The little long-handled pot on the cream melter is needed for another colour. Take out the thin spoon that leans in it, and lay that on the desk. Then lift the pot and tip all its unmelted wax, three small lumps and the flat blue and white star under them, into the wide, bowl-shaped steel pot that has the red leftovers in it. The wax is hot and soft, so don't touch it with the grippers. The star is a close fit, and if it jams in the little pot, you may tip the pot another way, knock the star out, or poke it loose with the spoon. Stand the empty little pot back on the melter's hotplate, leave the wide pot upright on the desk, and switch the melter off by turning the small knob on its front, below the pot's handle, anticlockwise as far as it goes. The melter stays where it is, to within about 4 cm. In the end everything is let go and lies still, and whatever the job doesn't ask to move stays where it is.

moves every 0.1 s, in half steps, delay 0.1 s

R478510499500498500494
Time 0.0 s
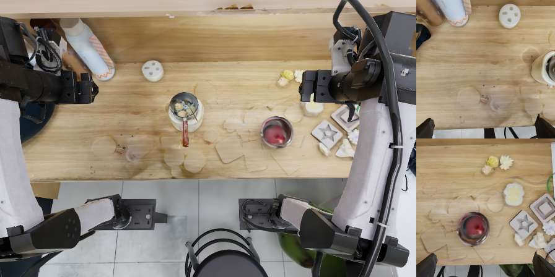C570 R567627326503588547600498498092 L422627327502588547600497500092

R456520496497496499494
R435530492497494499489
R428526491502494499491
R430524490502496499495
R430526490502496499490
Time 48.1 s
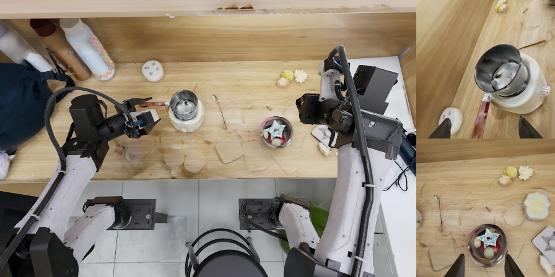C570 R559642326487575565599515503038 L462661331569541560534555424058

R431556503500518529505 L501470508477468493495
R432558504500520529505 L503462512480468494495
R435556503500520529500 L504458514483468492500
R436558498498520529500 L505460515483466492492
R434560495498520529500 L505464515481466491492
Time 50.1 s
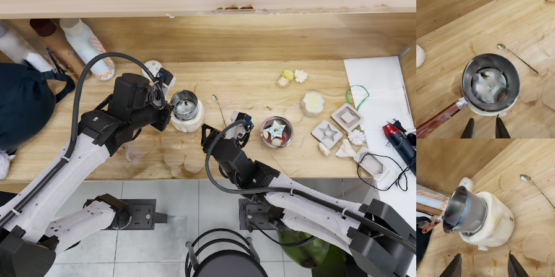C570 R498672319461541582569572496042 L473657332536574557586497449015

R460560481501516513500 L513484518483472492500
R467564484500514509500 L515486518481470491500
R471560489500514509500 L517486519481470491500
R474556492501512506500 L517486519483472492500
R490538493501510502500 L511484515493480494500
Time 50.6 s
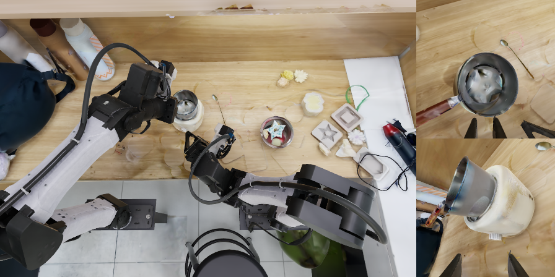C570 R486681316460536584560580495042 L476659334530582549593486466013

R494530505501508502500 L511484515493482494494
R491520513502508505500 L510486513491482495494
R489526514502508504500 L514488516489484496500
R489522514502508504500 L513488514492486497500
R492514512501506502500 L512484512495488498500
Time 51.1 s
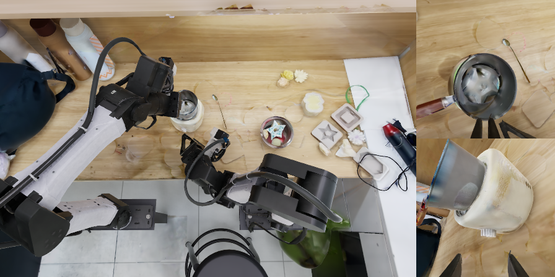C570 R483686317461534586558581494042 L477659335527585545596481478004

R496514511503506501500 L511484510497490497496
R495510513503506503500 L510486513497492499500
R496516515503506501500 L510488513496492500500
R498516514502506499500 L511488510496492500500
R501512513 L511486510497494499500
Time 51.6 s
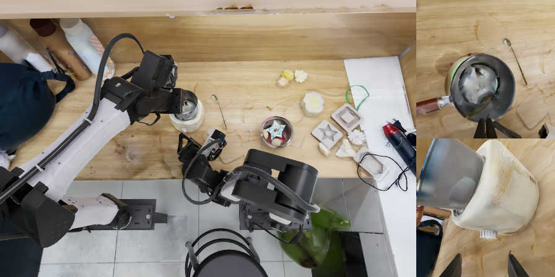C570 R480688319461532586556583494042 L478660336526587541597479485000

R502508510 L509484509
R503504507 L506484508
R503504507 L506486508
R505506506 L506486508
R505506506 L505488506
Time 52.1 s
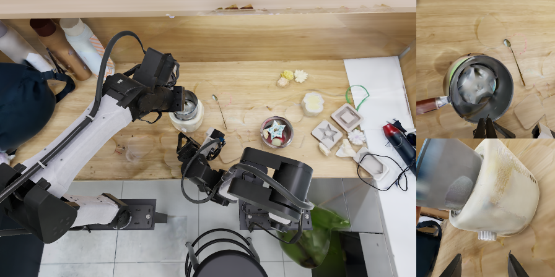C570 R480689319461532586556583494042 L479659336526587541597478487000

R506504504 L503494503
R504500505 L501498502
hold
hold
hold
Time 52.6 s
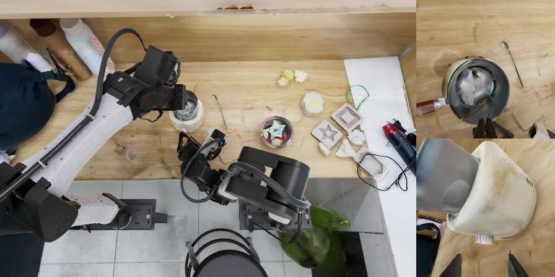C570 R481689320463532587556582493042 L479658337525587542597478487000

hold
L500506504497500503505
L501514506492500506500
L504524514487500510500
L504528518483500512500
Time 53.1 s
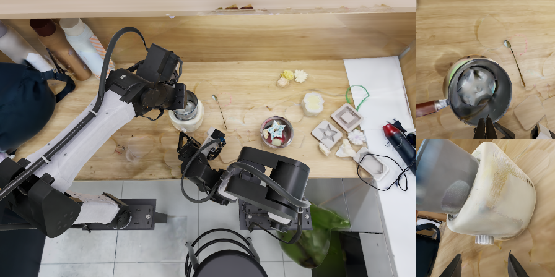C570 R481689320463532587556582493042 L480660338522590538597481488000

L505530520482500513500
L502532519481500511500
L500532515481500511500
L500532511481500511500
L501532506479500512500
